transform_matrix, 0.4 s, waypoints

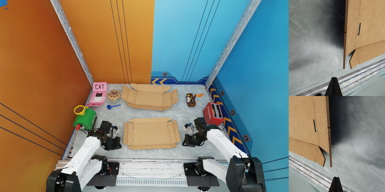R 140 -219 55, -3 48 -88, 4 -88 -48, 0. L 122 209 54, 4 -46 -88, 4 -88 47, 0. Camera -123 40 882, 64 1 -77, 1 -100 0
right matrix: 0.999 0.037 -0.030 0.140 0.047 -0.879 0.475 -0.219 -0.009 -0.476 -0.879 0.055; gripper: 0.000
left matrix: 0.998 0.040 0.038 0.122 0.053 -0.884 -0.464 0.209 0.015 0.466 -0.885 0.054; gripper: 0.000

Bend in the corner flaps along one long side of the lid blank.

right matrix: 0.999 0.031 -0.026 0.139 0.040 -0.878 0.477 -0.203 -0.008 -0.478 -0.878 0.021
left matrix: 0.998 0.047 0.029 0.117 0.055 -0.877 -0.478 0.185 0.002 0.479 -0.878 0.022
